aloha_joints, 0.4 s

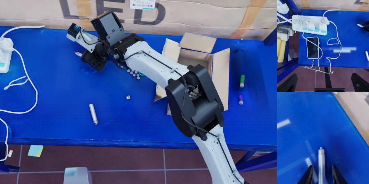R joints 36 140 110 -23 -16 -22, 463 86 25, 30 56 -77, 89 -46 1, 35. L joints 12 77 97 -84 5 11, 274 353 296, 44 0 -90, 0 -100 0, 95. Camera 0 -1 853, 37 -9 -92, -3 -100 8
[0.218, 1.349, 1.691, -1.467, 0.095, 0.186, 1.00, 0.628, 2.445, 1.920, -0.406, -0.280, -0.377, 0.37]

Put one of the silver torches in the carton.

[0.218, 1.349, 1.691, -1.467, 0.095, 0.186, 1.00, 0.628, 2.468, 1.880, -0.363, -0.279, -0.375, 0.37]
